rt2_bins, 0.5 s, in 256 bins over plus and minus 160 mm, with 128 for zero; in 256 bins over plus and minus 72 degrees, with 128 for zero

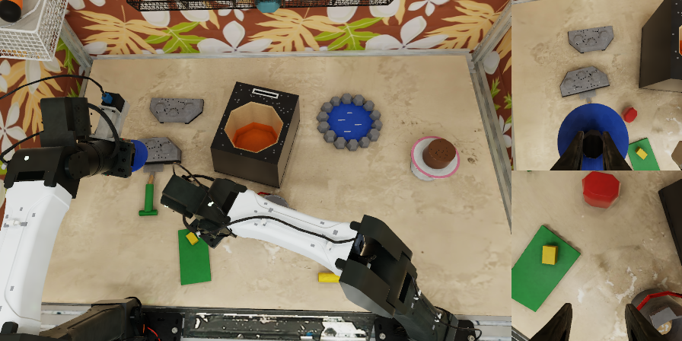R 221 126 89, 21 14 -97, 74 -67 6, 52. L 330 306 215, 53 -7 -84, -18 -98 -3, 20. Camera 3 0 866, 40 6 -91, 3 -100 -5

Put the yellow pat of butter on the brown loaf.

0 105 166 91 135 129 124 112 128 128 128 128 128 128 255
